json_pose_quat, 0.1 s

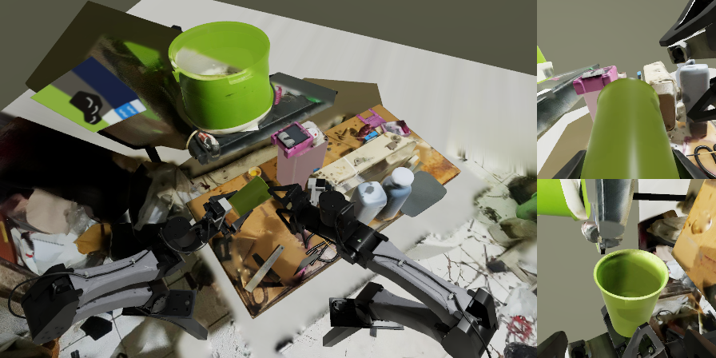R 214 -33 281, 54 80 -27, -14 -24 -96, 92. L 221 65 251, 66 -75 8, -72 -66 -23, 65. Camera -190 -31 993, 55 3 -83, 5 -100 0
{"right": {"position": [0.214, -0.033, 0.281], "rotation": [0.575, -0.765, 0.227, -0.180], "gripper": 0.092}, "left": {"position": [0.221, 0.065, 0.251], "rotation": [0.222, 0.582, -0.347, 0.701], "gripper": 0.065}}

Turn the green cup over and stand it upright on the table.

{"right": {"position": [0.218, -0.030, 0.282], "rotation": [0.580, -0.761, 0.226, -0.182]}, "left": {"position": [0.221, 0.065, 0.249], "rotation": [0.223, 0.586, -0.348, 0.697], "gripper": 0.024}}
